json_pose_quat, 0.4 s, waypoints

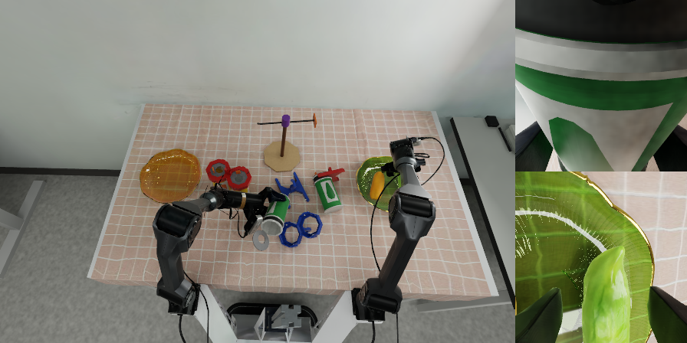R 456 -487 71, 9 -43 -90, 0 -90 43, 61. L 299 -5 94, 10 -89 -45, -32 40 -86, 67. Camera -91 41 1034, 49 3 -87, 3 -100 -1
{"right": {"position": [0.456, -0.487, 0.071], "rotation": [0.221, 0.974, 0.010, 0.042], "gripper": 0.061}, "left": {"position": [0.299, -0.005, 0.094], "rotation": [0.041, 0.165, -0.835, 0.523], "gripper": 0.067}}

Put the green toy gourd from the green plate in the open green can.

{"right": {"position": [0.456, -0.505, 0.034], "rotation": [0.218, 0.975, 0.007, 0.044], "gripper": 0.062}, "left": {"rotation": [0.042, 0.166, -0.835, 0.523], "gripper": 0.026}}
